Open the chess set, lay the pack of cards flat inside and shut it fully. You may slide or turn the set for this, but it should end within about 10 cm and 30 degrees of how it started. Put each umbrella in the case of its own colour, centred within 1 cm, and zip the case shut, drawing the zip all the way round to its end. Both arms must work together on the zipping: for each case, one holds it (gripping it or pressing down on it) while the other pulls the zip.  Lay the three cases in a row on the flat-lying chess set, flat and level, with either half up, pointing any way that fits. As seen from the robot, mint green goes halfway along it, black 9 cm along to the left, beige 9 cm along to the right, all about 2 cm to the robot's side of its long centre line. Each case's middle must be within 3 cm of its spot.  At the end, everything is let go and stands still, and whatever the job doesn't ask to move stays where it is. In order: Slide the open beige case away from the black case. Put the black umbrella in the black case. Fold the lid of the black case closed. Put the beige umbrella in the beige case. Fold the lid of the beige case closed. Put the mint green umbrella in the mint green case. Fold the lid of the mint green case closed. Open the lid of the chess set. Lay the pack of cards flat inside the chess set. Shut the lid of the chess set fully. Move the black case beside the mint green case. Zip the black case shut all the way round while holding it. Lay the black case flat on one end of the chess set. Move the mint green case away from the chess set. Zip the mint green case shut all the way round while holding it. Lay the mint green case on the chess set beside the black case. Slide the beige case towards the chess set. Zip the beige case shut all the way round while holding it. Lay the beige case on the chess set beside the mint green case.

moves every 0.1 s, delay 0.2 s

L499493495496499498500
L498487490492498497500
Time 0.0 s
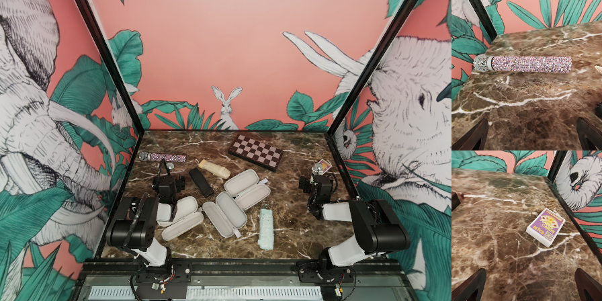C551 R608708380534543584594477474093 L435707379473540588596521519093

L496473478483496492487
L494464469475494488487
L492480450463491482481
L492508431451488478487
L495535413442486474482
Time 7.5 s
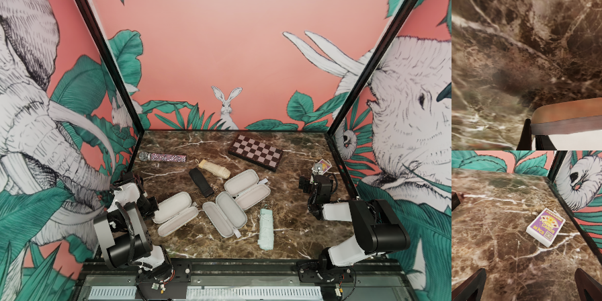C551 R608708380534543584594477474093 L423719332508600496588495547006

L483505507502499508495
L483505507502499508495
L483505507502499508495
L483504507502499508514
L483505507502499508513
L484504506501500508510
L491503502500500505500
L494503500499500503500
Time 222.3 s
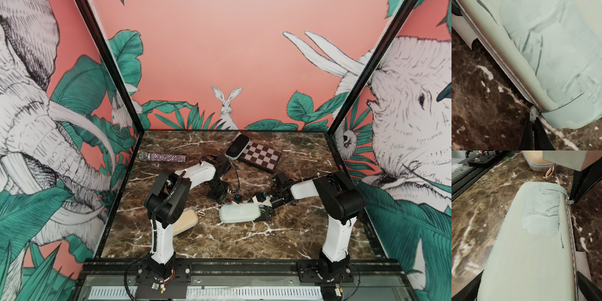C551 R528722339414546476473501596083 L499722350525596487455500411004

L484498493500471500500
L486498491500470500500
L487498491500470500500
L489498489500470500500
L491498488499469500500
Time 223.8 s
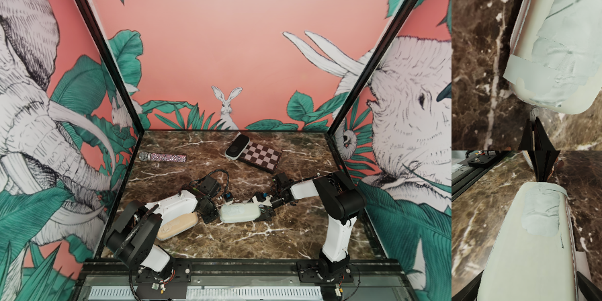C551 R528722339414546476474501596083 L491721334527596511550496414004

R501502500 L505499480495469497500
L507499481495467496500
L509499483495467496500
L510500483495467496500
L512500485496467495500
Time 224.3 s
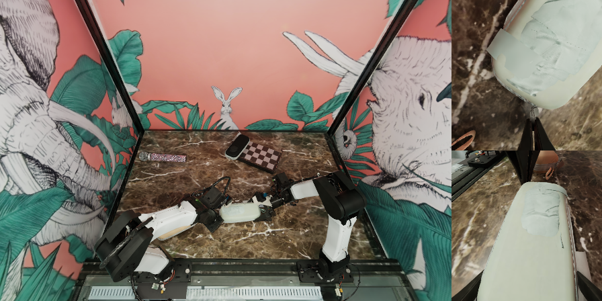C551 R528722339414546476474501596083 L493721327523596516575493434004

R501502500 L512500486496466495500
L513500488497466494500
R501502500 L515500490497466494500
R502502500 L517500491497467494500
R502502500 L519499493497467494500
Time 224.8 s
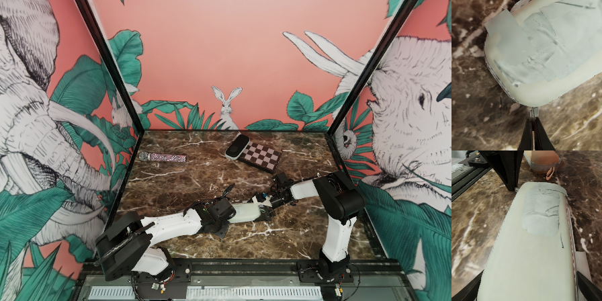C551 R528722338414546476473500596083 L499721322519595524594489468004

R502502500 L519499495497467495500
R502502500 L520499496497467494500
R502502500 L523499497497475493500
R502502500 L526498498497482492500
R502501500 L530498500498490491500
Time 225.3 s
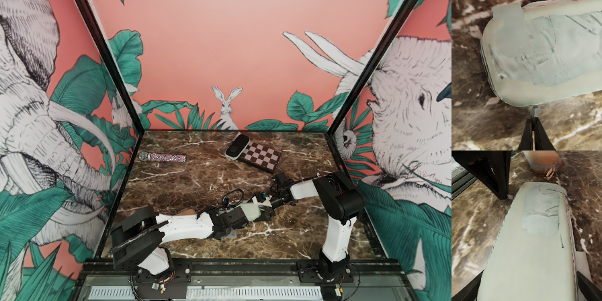C551 R528722338414546476473499596083 L505721322513595530599486499004

R502502500 L533498501498495490500
R502502500 L528498500498498491500
R502501500 L528498501498500491500
R502502500 L527498502498500492500
R502501500 L528498503499501493500
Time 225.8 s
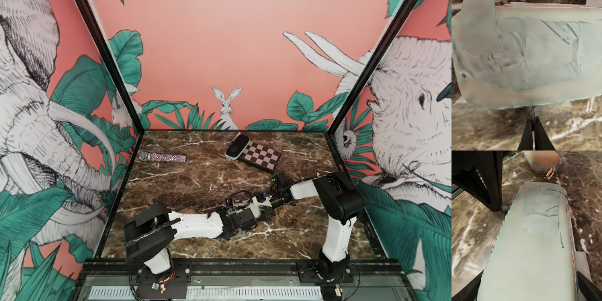C551 R528722338414546476473499596083 L512721322515594530598482506004

R502501500 L526498504499501493500
R502502500 L521498504499500494500
R502502500 L519498504499500494500
R502501500 L519498504500500494500
R502501500 L520498504500500495500
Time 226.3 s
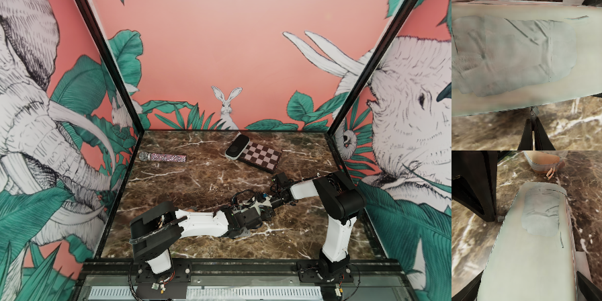C551 R528722338414546476473499596083 L517721323517594529598481505004

R502502500 L520498505500500495500
R502501500 L519498505500500495500
R502501500 L515498505500500495500
R502502500 L512498504500500495500
R502502500 L511498504500500495500
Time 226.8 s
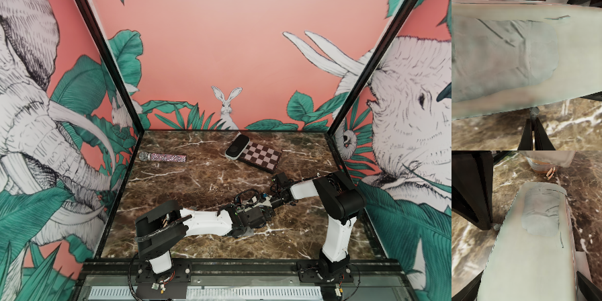C551 R528722338414546476473499596083 L520721323518594528598480504004

R502501500 L511498503500500496500
R502501500 L511498503500500496500
R502502500 L511498503500500496500
R502501500 L510498503500500496500
R502501500 L510498503500500496500
R502502500 L509498502500500496500
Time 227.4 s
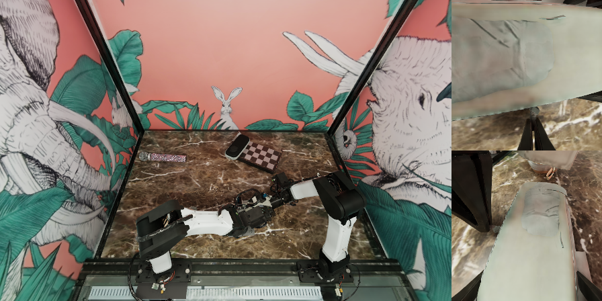C551 R528722338414546476473499596083 L521721323519594528598479504004

R502501500 L508498502500500496500
R502501500 L508498502500500496500
R502501500 L507498502500500497500
R502501500 L507498502500500497500
R502501500 L507498502500500497500
R502501500 L507498502501500497500
R502502500 L507498502501500497500
R502502500 L506498502500500497500
R502501500 L506498502
R502501500 L506498502
R502501500 L506498502
R502501500 L505498502
R502501500 L505498502
R502501500 L505498501
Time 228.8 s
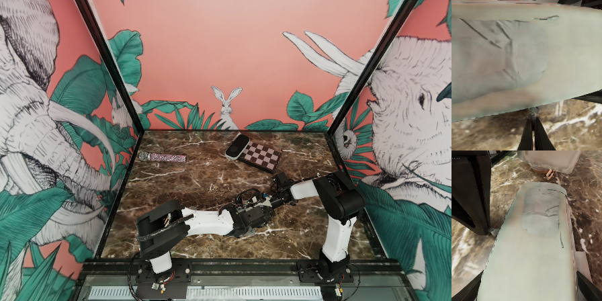C551 R528722338414546476473499596083 L522721323520594528597478504004

R502501500 L505498502
R502501500 L505498502
R502501500 L503499501501500498514
R502501500 L501500501501500498512
R502501500 L500500501501500498520
R502501500 L498499502501499499512
R502501500 L497499501501499500507
R502501500 L497498502
L497498502
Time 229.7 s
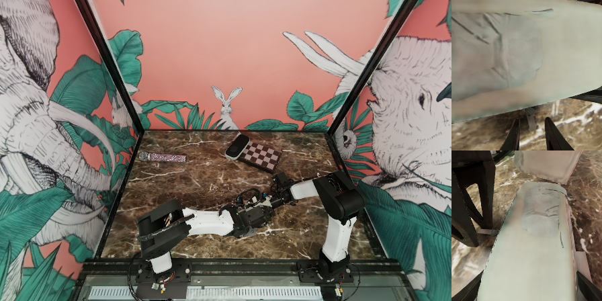C551 R528722338414546476473500596083 L524722323523594527597476503027

L497498502
L495488501
L494478499
L492464499
L493449500
L490449506502512496511
L483458509500524496511
L475474513502538496518
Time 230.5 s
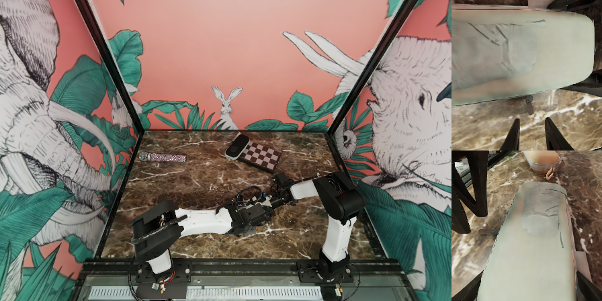C551 R528722338414546476473500596083 L523712322525593526597474502032

L472485514504548495513
L474493510509555491519
L481492509514558486512
L487491509522558481517
L491488510529556477512
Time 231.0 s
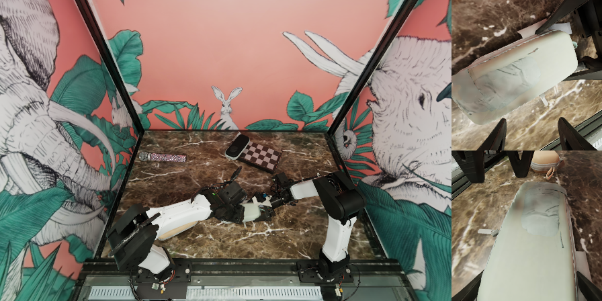C551 R528722338414546476473500596083 L510708331542590510583467455063

L492488511535553475517
L493488512540550474511
L495487512543545475514
L497486512544541476509
L501483509538532480507
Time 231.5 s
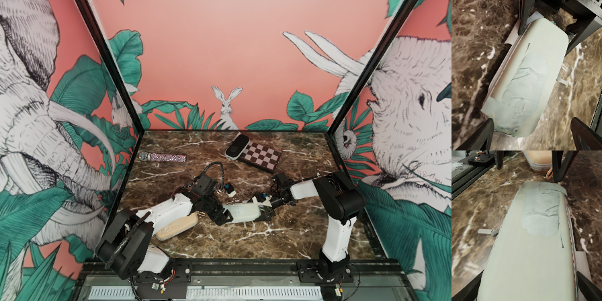C551 R528722338414546476473500596083 L502711335567574507539474412088

L504483507530524484500
L506486502520516489500
L505489500513511493500
L504492499508507495500
L502493499505504496500
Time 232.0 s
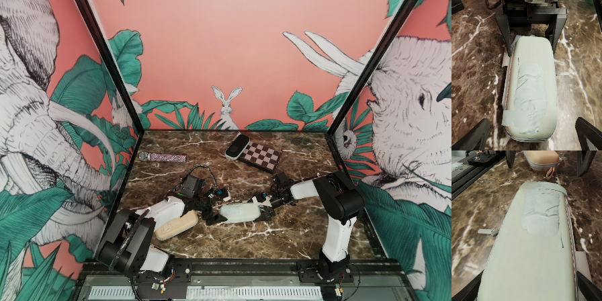C551 R528722338414546476473500596083 L502709338578562509516494402092

L502494499504503497500
L501494499503502497500
L501495499503502497500
L501495499503502497500
L501495499503502497500
L501495498503502497500
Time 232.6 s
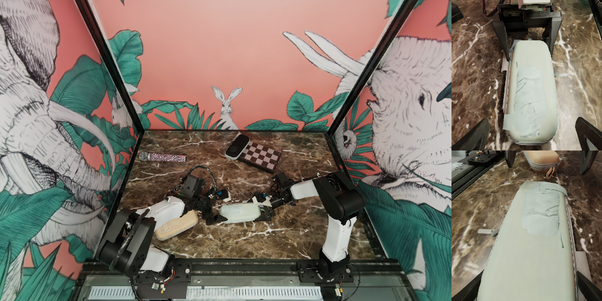C551 R528722338414546476473500596083 L502708338579561509514496401092

L500496498502502498500
L500496498502502498500
L500495498502502498500
L500496498502502498500
L500496498502501498500
